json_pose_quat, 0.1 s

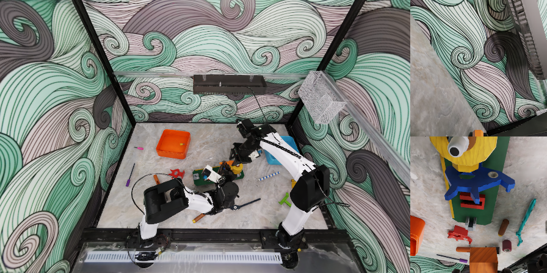R 303 -81 184, 0 42 -91, -96 -24 -11, 32. L 288 -38 188, 100 1 0, 1 -43 90, 5. Camera -135 54 887, 65 0 -76, 1 -100 1
{"right": {"position": [0.303, -0.081, 0.184], "rotation": [0.171, -0.777, 0.592, 0.129], "gripper": 0.032}, "left": {"position": [0.288, -0.038, 0.188], "rotation": [0.374, 0.597, 0.382, 0.598], "gripper": 0.005}}

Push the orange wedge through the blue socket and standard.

{"right": {"position": [0.303, -0.096, 0.213], "rotation": [0.172, -0.777, 0.592, 0.129], "gripper": 0.033}, "left": {"position": [0.288, -0.039, 0.188], "gripper": 0.000}}
